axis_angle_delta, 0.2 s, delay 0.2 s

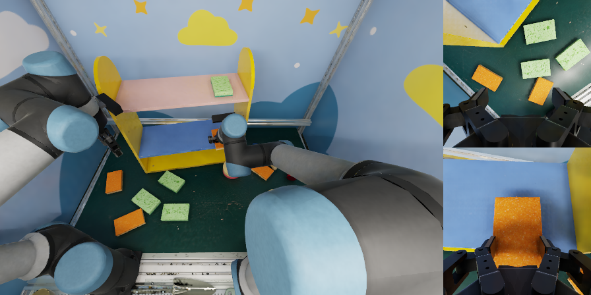R 493 -67 190, 53 13 -84, 23 -97 0, 56. L 330 311 328, 2 0 -100, -64 -77 -1, 85. Camera -49 -58 800, 63 -1 -78, 0 -100 2

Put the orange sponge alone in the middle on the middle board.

right position: 4.7 -0.3 -1.7; rotation: -0.15 0.68 -0.72 4.7; gripper: 1.6
left position: 0.0 0.0 0.0
